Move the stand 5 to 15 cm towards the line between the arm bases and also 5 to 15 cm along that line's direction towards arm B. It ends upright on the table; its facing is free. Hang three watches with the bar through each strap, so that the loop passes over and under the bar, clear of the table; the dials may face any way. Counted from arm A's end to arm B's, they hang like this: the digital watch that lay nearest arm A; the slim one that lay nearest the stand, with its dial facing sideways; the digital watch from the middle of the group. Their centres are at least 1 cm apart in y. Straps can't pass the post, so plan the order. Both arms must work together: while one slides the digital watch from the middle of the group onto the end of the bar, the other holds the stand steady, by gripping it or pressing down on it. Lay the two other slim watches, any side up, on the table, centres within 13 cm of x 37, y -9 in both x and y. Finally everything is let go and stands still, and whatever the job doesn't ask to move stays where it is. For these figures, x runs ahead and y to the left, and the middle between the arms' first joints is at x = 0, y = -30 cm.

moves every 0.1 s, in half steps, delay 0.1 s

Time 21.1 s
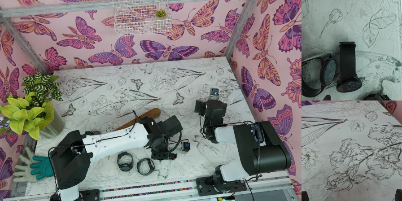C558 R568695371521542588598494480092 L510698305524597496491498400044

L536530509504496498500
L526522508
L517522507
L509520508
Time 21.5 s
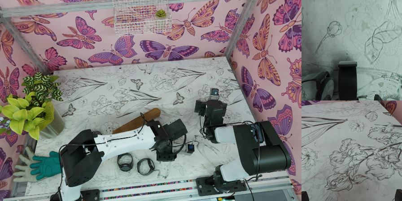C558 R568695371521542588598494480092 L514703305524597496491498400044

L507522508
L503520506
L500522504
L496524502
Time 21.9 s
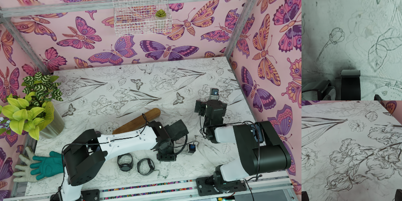C558 R568695371521542588598494480092 L516704306526596496492498400044

L495528502
L493532501
L488530500
L487526499
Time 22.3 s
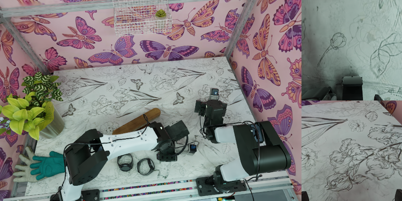C558 R568695371521542588598494480092 L518706306527596497492499400044

L486520501
L486516501
L486516501
L484518500502500505500
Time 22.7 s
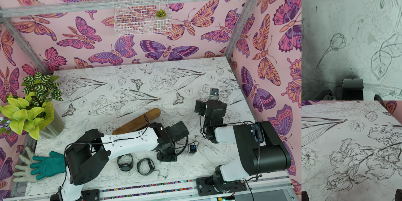C558 R568695371521542588598494480092 L518707306527596497492499400044

L484518500502500505500
L484518500502500505500
L484516500502500505500
L486514501502500505500
L484514500502500505500
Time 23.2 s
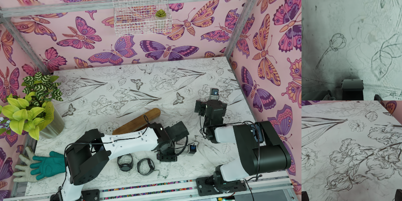C558 R568695371521542588598494480092 L518707306527596497492499400044

L484514500502500505500
L484514500502500505500
L484514500502500505500
L484514500502500505500
L484512500501500507500
L484508500501500507500
L484508500501500507500
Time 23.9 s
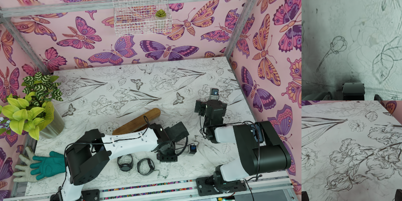C558 R568695371521542588598494480092 L519708306529596498492500400044

L482508499501500507500
L482508499501500507500
L483508497501500507500
L483506497500500509500
L483506497500500509500
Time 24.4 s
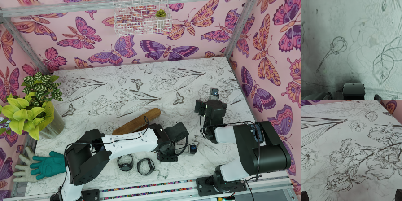C558 R568695371521542588598494480092 L519708306529596498492500400044

L483506497498500508500
L483506497498500508500
L483506497498500508500
L491500500500500504500
L500494500500500500500
L500494500500500500495
L500494500500500500495
L500494500500500500494
L502494501501500498494
L505492503502500497494
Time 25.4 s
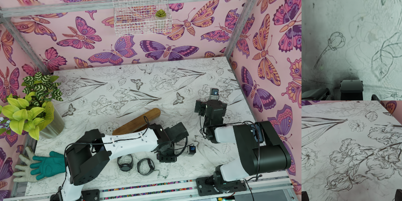C558 R568695371521542588598494480092 L518708306527596498492500400037

L505492503502500497494
L506492501500500496494
L506492501500500496494
L506492501500500496494
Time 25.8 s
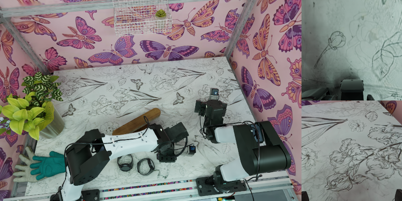C558 R568695371521542588598494480092 L517708306527596498492500400028

L506492501500500496494
L508492502500500496494
L508490502500500496494
L508490502500500496494
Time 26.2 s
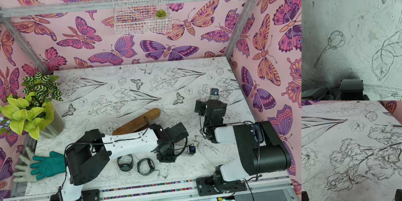C558 R568695371521542588598494480092 L517709306527596498492500400020

L508490502500500496494
L508490502500500496495
L508490502500500496495
L508490502500500496507
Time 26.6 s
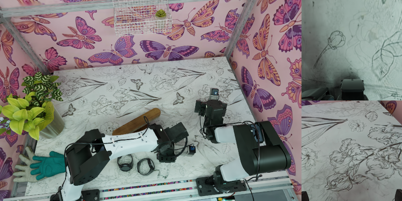C558 R568695371521542588598494480092 L517709306527596498492500400019

L508492502
L506492501
L507492499
L507492499
L507492499
L506492501
L506492501
L506492501
L507492499
L504492500
L504492500
L504492500
L505492498
L505492498
L504492500
L504492500
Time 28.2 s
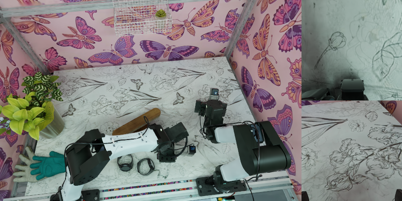C558 R568695371521542588598494480092 L518708306527596498492500400019

L504492500
L504492500
L504492500
L504492500
L505492498
L505492498
L504492500
L504492500
L504458500
L504424500
L502392504
L500370504
L471376518501492498500
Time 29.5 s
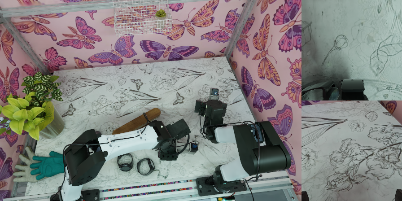C558 R568695371521542588598494480092 L519700307528596498492501400019

L443392532498486503500
L406424557496474507500
L387446578496466507500
L380458586497464505500
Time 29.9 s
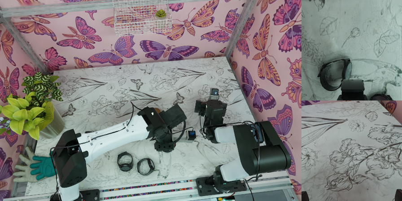C558 R568695371521542588598494480092 L512684313530595501500501400019

L379466583497464505500
L382474578497466505500
L385476577496466502500
L385480577496468502500
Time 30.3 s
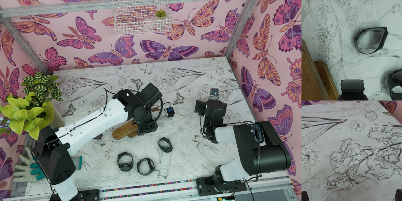C558 R568695371521542588598494480092 L492677332528596508525501403019

L385482577496468502500
L387484578499470502500
L392482581500470500500
L396482586503470499500
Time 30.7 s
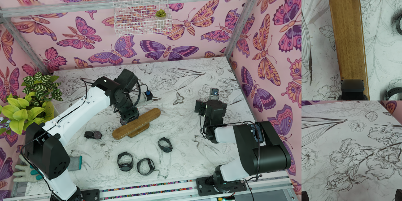C558 R568695371521542588598494480092 L474677344525596512543500410019

L397488589500470500500
L397506589497470501500
L397524589495470502500
L397532584492470502500
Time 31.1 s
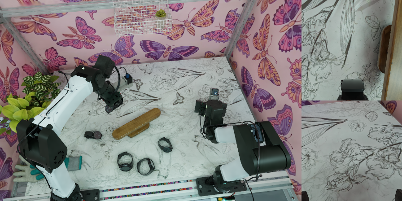C558 R568695371521542588598494480092 L454674362522595520563501422019

L398528587495470502500
L399528590497468501500
L398530587497468501500
L417550570495474502500
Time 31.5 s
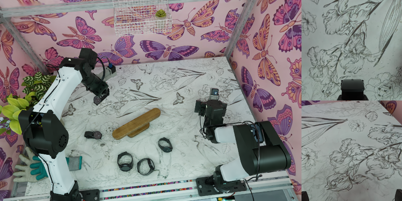C558 R568695371521542588598494480092 L439677375519595523575501433019

L435570553493478501500
L465586526493486501500
L481590517497492501500
L492594509
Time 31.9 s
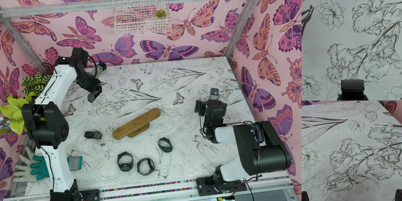C558 R568695371521542588598494480092 L429685383517596523581500442019

L493592512
L493584517
L493582517
L495572513
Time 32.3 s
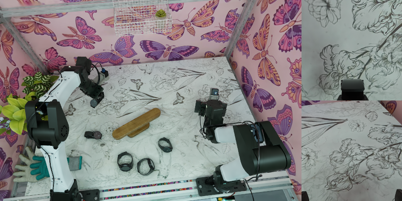C558 R568695371521542588598494480092 L429697382517596522581500442019

L494562510
L493550508
L493544505
L492542502
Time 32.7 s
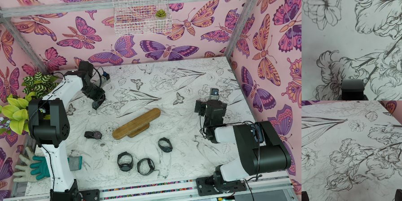C558 R568695371521542588598494480092 L429703384517596524581501442019

L493540501
L492536498495498502525
L493534496493498501525
L492530493493498501515
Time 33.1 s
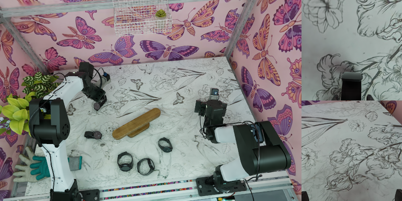C558 R568695371521542588598494480092 L429705385517595525581501442036

L492532493492498502500
L492530493493498501500
L492530493493498501500
L492530493493498501500
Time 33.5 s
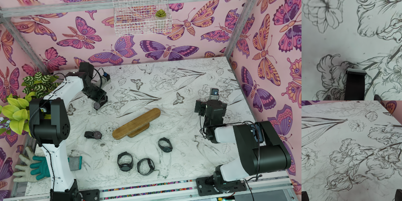C558 R568695371521542588598494480092 L429705385517595525581501442043

L492528493493498501500
L492530493493498501500
L492526493495498502500
L494520494
L496518495
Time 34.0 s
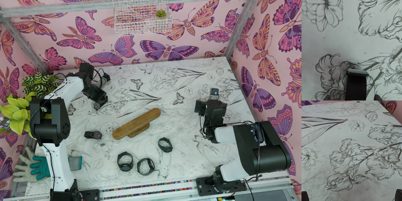C558 R568695371521542588598494480092 L429706385517596524581501442043

L496516495
L494516494
L494516494
L497516494
L495516493
L495516493
L495516493
L496516495
L496514495
L496514495
L496514495
L496514495
L496514495
L496514495
L496514495
L495510497
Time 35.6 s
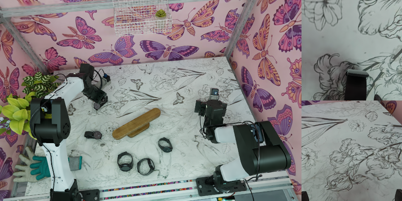C558 R568695371521542588598494480092 L429707384517596524582500442043

L497504498
hold
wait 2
R480500486494498503500 L495468497
R460502473487498506500 L491434492
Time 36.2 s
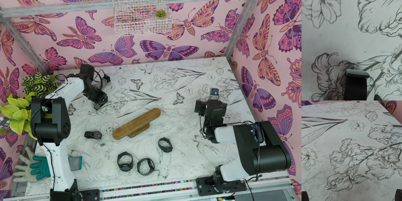C558 R568695371521543588598494480092 L429708384516596523582500442043

R447500461481498510500 L501404478503502499500
R446500453480500511500 L513376468509506496500
R434506437469504515500 L541366443518514489510
R415512422460504519500 L567368423522522485510
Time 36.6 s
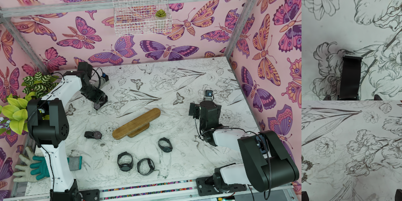C558 R556694365513550585599498486092 L428698380517596523582500443048

R405514407452504519500 L586390404524526482512
R412520395448506519500 L603406404526532478508
R426528382446510513500 L606430406528534475512
R434528373448512510500 L604442410530534471508
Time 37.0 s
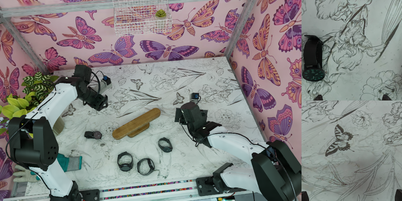C558 R535694352500568574599508493092 L440686362527592527575498433063

R443520369464514498500 L602466413530534471512
R450514368479516488500 L605482417531534469508
R461512370489516480500 L596490432530532471509
R471508376496520475500 L586492445529526473505
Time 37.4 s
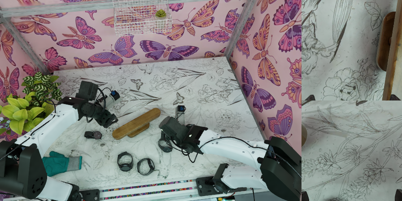C558 R520696333496578563600509496092 L452688346539587529564496423075

R486500395502522476500 L571484469528520475506
R494494409506522478500 L561480477527516476500
R508492433509520480500 L551474487523514479500
R512490450509518480500 L545472489520512481500
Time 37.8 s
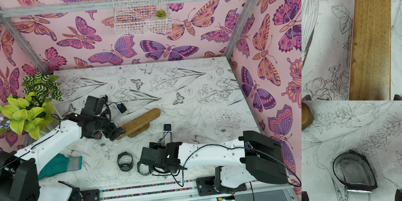C558 R509697314501580559600501496092 L460692337549582530556497417082

R517488466510516483500 L541470493518510485500
R517486475509512484500 L536470493515510486500
R521486484511508485500 L527470497514508487500
R520488489509506484500 L521468500513506489500
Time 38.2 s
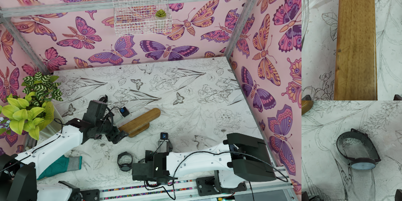C558 R506698305507580559600499491092 L464693335553579531553498415082

R523488497509504484500 L520468502512506491500
R523488504508504486500 L518468501510506490500
R523488508508502486500 L518470501509506492500
R523488508508502486500 L518470501509506492500
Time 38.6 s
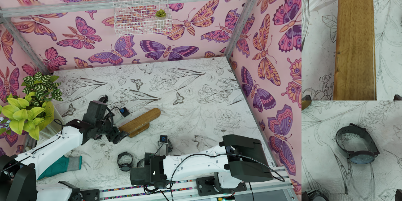C558 R506698304508580559599498489092 L464693335553578532553498415082

R523488508508502486500 L516472500509506492500
R522488510508500486500 L516472500509506492500
R520488509508500486500 L516472500509506492500
R520488509508500486500 L516472500509506492500
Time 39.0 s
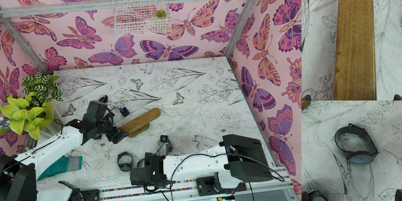C558 R507698304509580559599498489092 L464693335553578532553499415082

R520488509508500486500 L516472500509506492500
R522490510508500486500 L514474499508504493500
R523490508508500486500 L513480498506504494500
R518490508507500488500 L513482498506504494500
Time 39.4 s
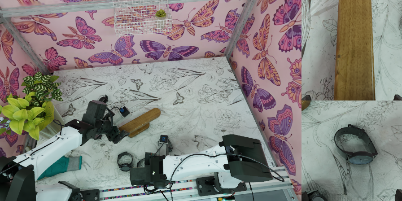C558 R507697304510580560599497489092 L465691335555577533553499415082

R518490508506500490500 L510484499505504496500
R517490507506500490500 L510484499505504496500
R517492507508500491500 L510484499505504496500
R517492507506500490500 L510482499505504496500
R517492507506500490500 L510482499505504496500
R515492506506500490500 L509484500505504496500
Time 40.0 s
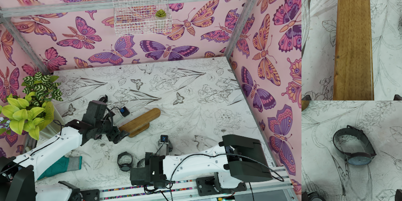C558 R507697304510579560599496488092 L465691335555577533553499415082

R517492507506500490500 L509486500505502496500
R515492506506500490500 L509486500505502496500
R515492506506500490500 L509486500505502496500
R515492506506500490500 L507486499
R517490507505500491500 L507486499
R517490507505500491500 L504490500
